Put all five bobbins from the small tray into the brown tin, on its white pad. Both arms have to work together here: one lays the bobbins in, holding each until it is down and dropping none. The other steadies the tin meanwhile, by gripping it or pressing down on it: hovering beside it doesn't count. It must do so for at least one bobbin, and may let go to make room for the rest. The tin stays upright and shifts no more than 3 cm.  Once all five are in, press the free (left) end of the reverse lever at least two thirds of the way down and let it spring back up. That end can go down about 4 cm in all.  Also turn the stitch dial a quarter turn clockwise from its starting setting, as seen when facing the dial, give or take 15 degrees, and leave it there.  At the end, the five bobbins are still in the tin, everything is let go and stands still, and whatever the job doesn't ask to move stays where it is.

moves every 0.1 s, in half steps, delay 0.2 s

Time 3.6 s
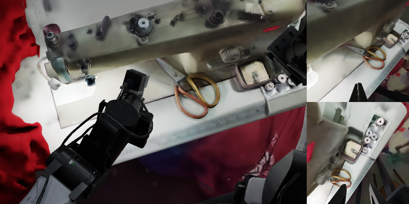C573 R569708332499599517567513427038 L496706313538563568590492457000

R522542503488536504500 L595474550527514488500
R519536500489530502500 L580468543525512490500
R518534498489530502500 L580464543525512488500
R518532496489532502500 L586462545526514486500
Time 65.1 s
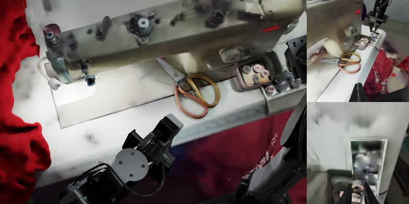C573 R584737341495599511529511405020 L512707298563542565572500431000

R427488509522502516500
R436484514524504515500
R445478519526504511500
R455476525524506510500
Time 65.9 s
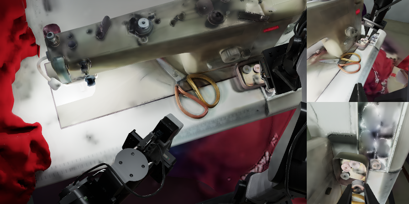C573 R567736337485597519529523407020 L512707298563542565572500431000

R481500523511502504500
R483502519511502504500
R483498517509502503500
R486496516509502505500
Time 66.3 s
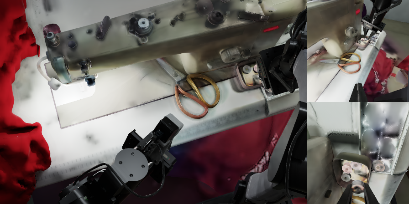C573 R566738338485597521529525407020 L512707298563542565572500431000

R488494517507504505500
R488492515507504505500
R488494515507502505500
R489494513507502505500
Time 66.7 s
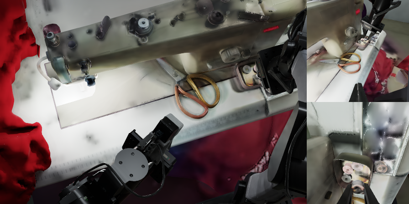C573 R566739339485596522529526408020 L512707298563542565572500431000

R490494511507502505500
R491494507
R494496504
R497496503
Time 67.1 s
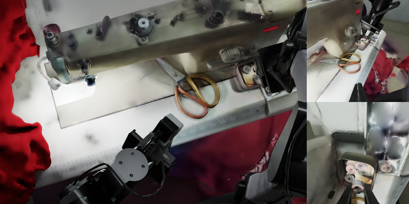C573 R565738340484596524527528408020 L512707298563542565572500431000

R500496500
hold
R501496498
R502496501
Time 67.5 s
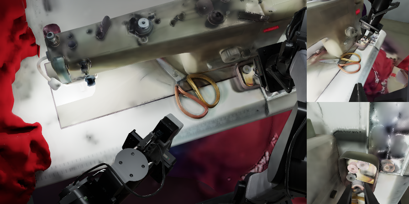C573 R564738340483595525526529408020 L512707298563542565572500431000

R502494501
hold
hold
hold
hold
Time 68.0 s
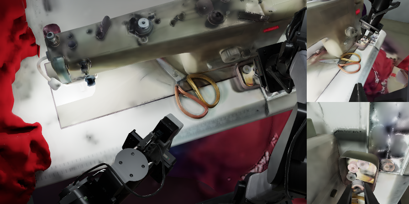C573 R564738340484595526527529408020 L512707298563542565572500431000

hold
R501512498
R503522497
R503528497
R503528497
R504526501
R506528502
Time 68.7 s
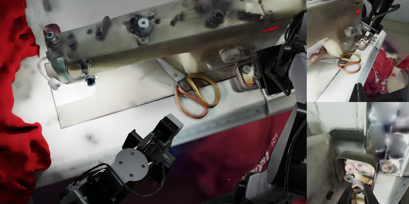C573 R564740339484595526527529408020 L512707298563542565572500431000

R508530503
R508534503
R506532500
R506528500
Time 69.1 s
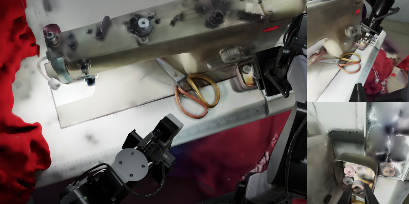C573 R564741340484595527527531409020 L512707298563542565572500431000

R507524498
R507522498
R506522496
R506522496496498501500
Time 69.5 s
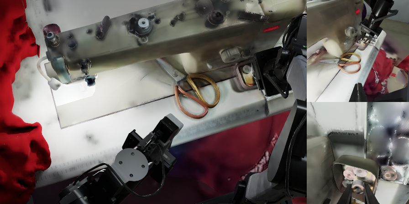C573 R564742340484595528527531409020 L512707298563542565572500431000

R504518495
R501512496
R501510496
R500510494
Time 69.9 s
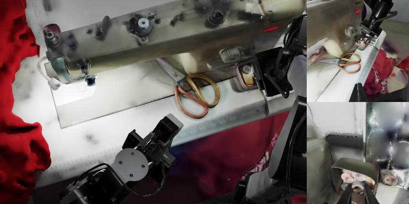C573 R565743340484595527527531409020 L512707298563542565572500431000

R500510494
R501502496
R501502496
R501502496
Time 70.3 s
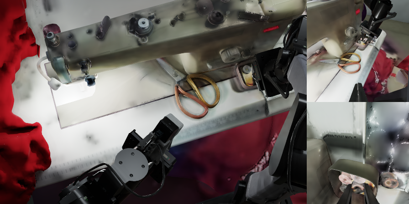C573 R565745340483595527527531409020 L512707298563542565572500431000

R501502496
R501502496
R501502496
R501502496
R501502496
R501502496
hold
R501502496498500499514
R501500496498500499506
R501500498
R499500496
hold
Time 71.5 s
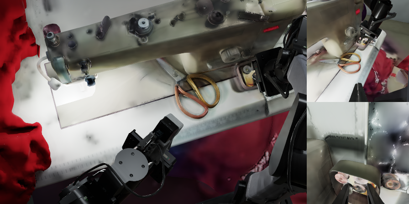C573 R565745341483595527527531409028 L512707298563542565572500431000

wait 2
R499472497
R499446497
R504426495497504501500
R510408497501506503500
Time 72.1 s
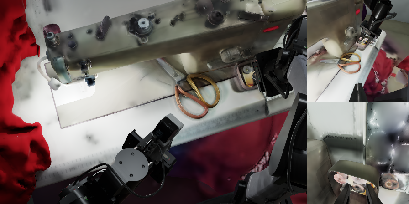C573 R565745340483595526527530409026 L512707298563542565572500431000

R513412506504520506500
R512428508503534510500
R509446505500546513500
R509454505499554515500
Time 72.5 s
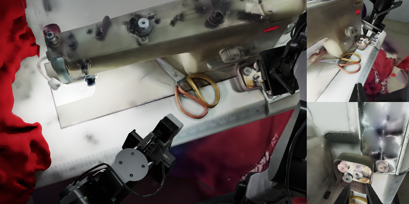C573 R566738337483596521523525406026 L512707298563542565572500431000

R511454510501558515500
R512452515501560515500
R514452515503560516500
R514452515503560516500
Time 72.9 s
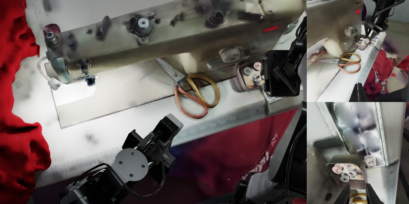C573 R567738335482597517500518402026 L512707298563542565572500431000

R514456513503560516500
R512456515503560516500
R509456516503560516500
R509458516502560518500
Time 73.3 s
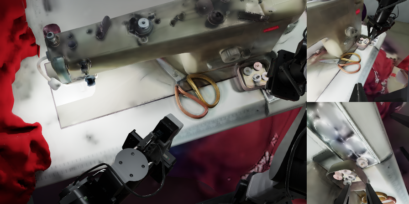C573 R570737333482597516472511405026 L512707298563542565572500431000

R507458515502560518500
R507460517502560520500
R505464517502558520500
R505468517502556520500
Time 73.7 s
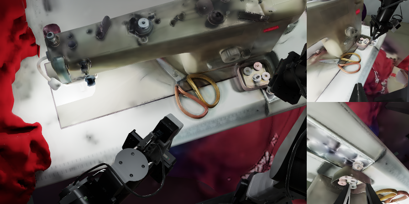C573 R572737331482597516447504415026 L512707298563542565572500431000

R502480518505542517500
R498490518508528513500
R496496518509516510500
R494502517510510508500
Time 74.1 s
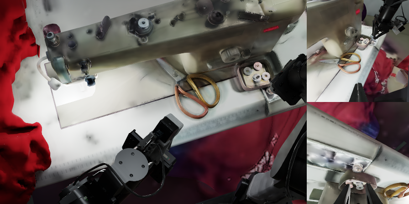C573 R574737331481597517429498430026 L512707298563542565572500431000

R495504520510508508500
R498504523513506506500
R498504525513506506500
R498504525513506505500
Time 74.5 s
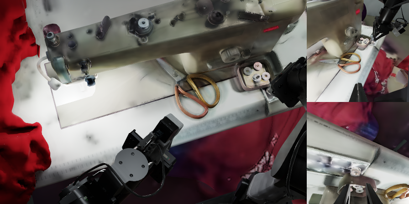C573 R574739330481597516427497431026 L512707298563542565572500431000

R498498525513506505500
R498492525513506505500
R498488525513506506500
R498486525513506506500
